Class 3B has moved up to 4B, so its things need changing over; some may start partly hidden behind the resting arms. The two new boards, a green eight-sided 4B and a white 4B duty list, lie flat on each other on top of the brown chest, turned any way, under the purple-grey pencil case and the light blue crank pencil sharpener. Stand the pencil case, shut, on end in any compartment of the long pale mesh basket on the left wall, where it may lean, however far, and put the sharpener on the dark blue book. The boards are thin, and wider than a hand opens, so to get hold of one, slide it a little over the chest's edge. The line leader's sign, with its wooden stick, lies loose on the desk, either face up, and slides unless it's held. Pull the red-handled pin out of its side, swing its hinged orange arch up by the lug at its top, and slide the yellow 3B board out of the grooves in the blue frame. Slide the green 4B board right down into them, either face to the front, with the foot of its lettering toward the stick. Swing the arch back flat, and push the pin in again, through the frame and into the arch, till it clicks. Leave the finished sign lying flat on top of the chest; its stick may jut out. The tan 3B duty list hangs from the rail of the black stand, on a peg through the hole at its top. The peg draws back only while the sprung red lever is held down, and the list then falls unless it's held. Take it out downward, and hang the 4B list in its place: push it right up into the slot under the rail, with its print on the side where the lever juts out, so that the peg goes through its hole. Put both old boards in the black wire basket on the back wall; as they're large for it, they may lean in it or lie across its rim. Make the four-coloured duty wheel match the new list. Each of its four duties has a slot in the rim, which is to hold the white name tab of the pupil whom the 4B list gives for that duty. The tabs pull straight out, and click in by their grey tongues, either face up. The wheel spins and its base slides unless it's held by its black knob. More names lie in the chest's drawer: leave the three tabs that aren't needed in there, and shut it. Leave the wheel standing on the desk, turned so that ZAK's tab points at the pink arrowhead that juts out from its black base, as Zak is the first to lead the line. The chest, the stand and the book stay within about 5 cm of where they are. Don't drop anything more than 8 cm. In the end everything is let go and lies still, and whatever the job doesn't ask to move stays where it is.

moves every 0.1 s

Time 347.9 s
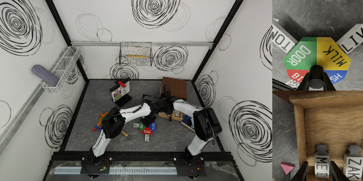C550 R559714372497595530596511475038 L522708339500600499577500564026

R501513495498498501500 L499503500
R501511496498498501500 L498503500
R501509495498498501500 L498503501
R501509494497498501500 L498503501
R502510493497498500500 L498503500
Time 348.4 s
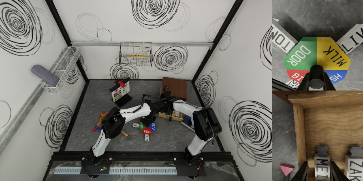C550 R559715372497595531596511475038 L522708339500600499577500564026

R502510493497498500500 L499503500
R502510493497498500500 L498503500
R502510493497498500500 L499503500
R502510493497498500500 L498503501
R502508494497499501500 L498503501
R501504497 L498503500
L499503501
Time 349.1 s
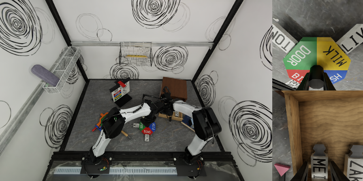C550 R559717370497596529596510476038 L522708339500600499577500564026

L498503500
L498503500
L498503500
L498503500
R500501500500500500494 L498500500
R500501500500500500494 L499498501
R500500500500499500488 L498498500
R499500500500499500488 L499498500
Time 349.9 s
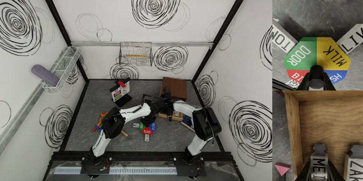C550 R559717370496596528596511476028 L522708339500600499577500564026

R499500500500500500488 L498498500
R499500500500500499488 L498498501
R501487497499500499494 L498498500
R502473494498500499494 L498498500
R502458493499496499494 L498498500
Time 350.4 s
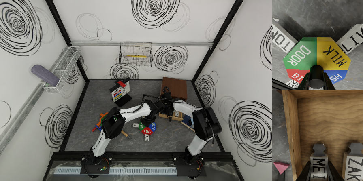C550 R560716369497597526597510476027 L522708339500600499577500564026

R501444494503492501504 L498498500
R503444481506474502500 L499498500
R507452465506458501500 L499498500
R510472450503451498500 L498498500
R511489440499449495500 L498498500
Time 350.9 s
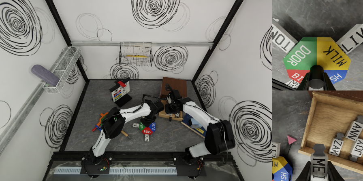C550 R563699361486594530599511511027 L522708339500600500577500564026

R508503438497449494500 L499498500
R506506438496450494500 L499498500
R503508441497450495500 L498498500
R501509443497451496500 L498498501
R499511445497452497500 L499498501
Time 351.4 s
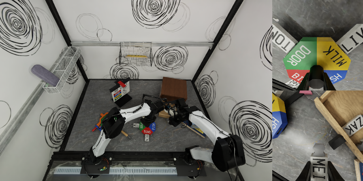C550 R567704339480597515577507563027 L522708339500600500577500564026

R498513446496453498500 L498498500
R493513450496454499500 L498498500
R489513453497456500500 L498498501
R473510464502456502500 L499498500
R461509474506456504500 L499498500
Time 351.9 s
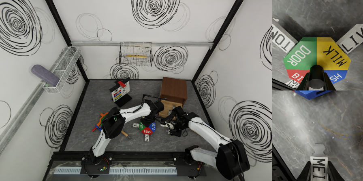C550 R563710323479598500533507594027 L522708339500600500577500564026

R455510485508461506500 L498498501
R457514492509467507500 L499498501
R470517497506479506500 L498498501
R481517499504488505500 L499498500
R489516501502494504500 L499498500
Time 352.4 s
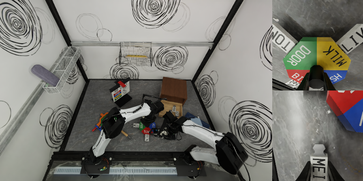C550 R552718320476597499499501600027 L522708339500600500577500564026

R493517499501497503500 L498498501
R494511498500497503500 L499498501
R494504498500498503500 L499498500
R494500498500498503500 L499498500
R495500497 L498498501
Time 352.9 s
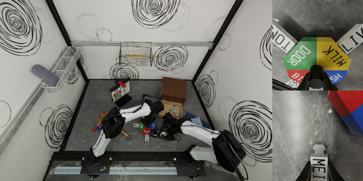C550 R552721320475597499498500600027 L522708339500600500577500563026

R495500497 L498498501
R495500497 L499498500
R495500497 L499498500
R496500496 L499498500
R496500496 L498498500
R496500496 L498498501
R496500496 L498498500
R496500496 L499498501
R497500497 L499498500
R497500497 L499498501
R497500497 L498498501
R497500497499499501524 L499501500
R497500497499499501524 L499503501
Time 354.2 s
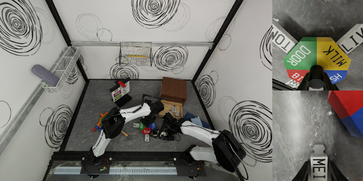C550 R551721321474596500497500600042 L522708339500600500577500563026

R498500497498499501516 L498503501
R499500496 L499503500
R502487494 L499503500
R505475493497500499500 L499503501
R505462491499491511500 L499503501
